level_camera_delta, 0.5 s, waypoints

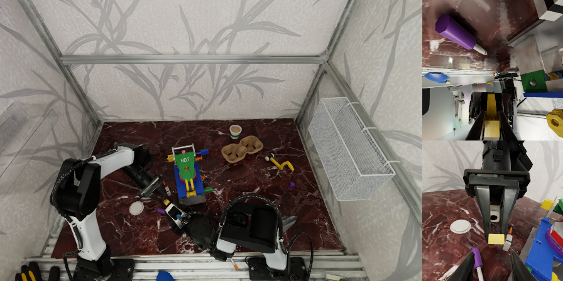R -151 786 310, -73 12 67, 65 -19 74, 43. L -184 786 343, 66 59 -46, 65 -15 75, 17. Camera 892, 0 78 63, 100 0 0

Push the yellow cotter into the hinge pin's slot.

R490489508502500505500 L500500500500500500483
